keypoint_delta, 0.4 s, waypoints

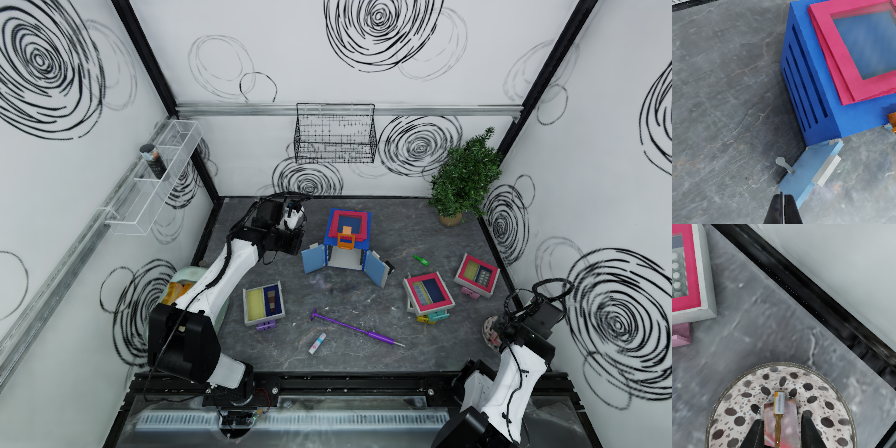R 508 785 274, 44 79 43, 70 0 -72, 23. L -115 688 510, 32 79 53, 91 -10 -40, 0. Camera 888, 0 77 64, 100 -1 0

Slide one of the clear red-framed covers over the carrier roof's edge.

R478475537417496526431524526 L529523608575456476589452492
